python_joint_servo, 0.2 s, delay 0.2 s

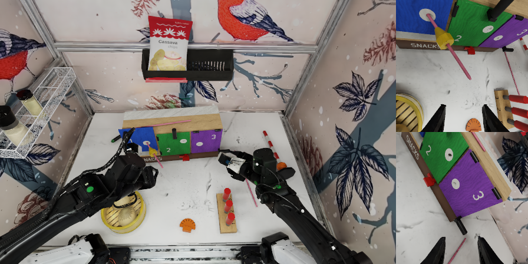R joints 17 56 34 -4 -15 -51, 310 -169 203, 76 49 -43, 64 -45 62, 37. L joints -47 57 55 -44 -15 -46, 229 123 232, 64 -30 -71, -4 -93 36, 41. Camera -116 -31 883, 63 -2 -77, -1 -100 2
right.servo_j([0.293, 0.969, 0.586, -0.062, -0.254, -0.885])
right.gripper.move(0.037)
left.servo_j([-0.822, 0.988, 0.962, -0.771, -0.256, -0.800])
left.gripper.move(0.041)

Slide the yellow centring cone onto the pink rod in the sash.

right.servo_j([0.157, 0.849, 0.574, -0.374, -0.275, -0.678])
right.gripper.move(0.032)
left.servo_j([-0.766, 0.872, 0.723, -0.398, -0.276, -1.047])
left.gripper.move(0.047)
